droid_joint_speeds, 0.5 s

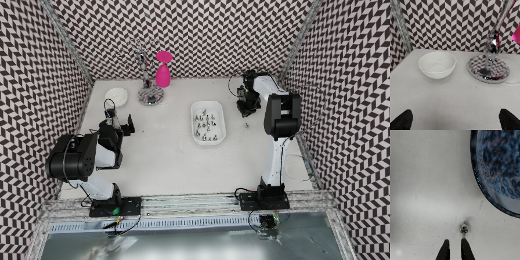R joints 2 123 99 -65 0 -10, 412 -286 64, 1 1 -100, 21 -98 -1, 14. L joints 0 91 13 68 -3 -2, 372 317 122, 98 6 -19, 7 -100 3, 91. Camera -184 -2 891, 53 -3 -85, -4 -100 1

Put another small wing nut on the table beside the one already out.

[0.28, 0.20, 0.70, -0.44, 0.01, 0.23, 0.78, 0.00, 0.00, 0.00, 0.00, 0.00, 0.00, 0.00]
